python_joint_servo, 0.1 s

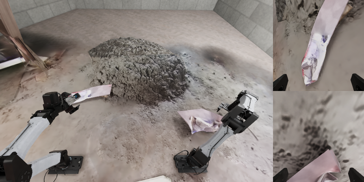R joints -48 136 122 -77 0 2, 304 -743 62, -1 1 -100, -78 -63 0, 94. L joints 4 67 48 -19 10 57, 357 393 194, 78 -12 -61, -56 -57 -61, 94. Camera -94 -36 872, 62 -2 -79, -1 -100 1
right.servo_j([-0.846, 2.377, 2.130, -1.345, 0.005, 0.042])
right.gripper.move(0.094)
left.servo_j([0.064, 1.163, 0.833, -0.337, 0.176, 0.996])
left.gripper.move(0.094)

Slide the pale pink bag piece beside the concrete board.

right.servo_j([-0.841, 2.383, 2.030, -1.181, 0.016, 0.047])
left.servo_j([0.003, 1.295, 0.628, 0.278, 0.201, 1.355])
left.gripper.move(0.095)
